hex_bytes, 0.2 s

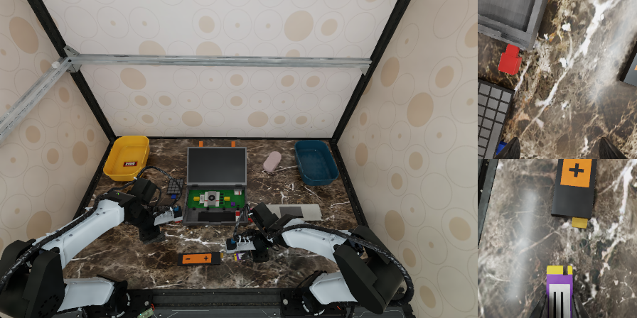R 34 836 272, -52 85 -10, -17 1 98, 21. L -259 799 338, 23 97 9, 36 0 -93, 62. Camera 875, 2 76 65, 100 -2 0

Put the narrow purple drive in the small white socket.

8A49907176B170FB4ED69800800800800800800548
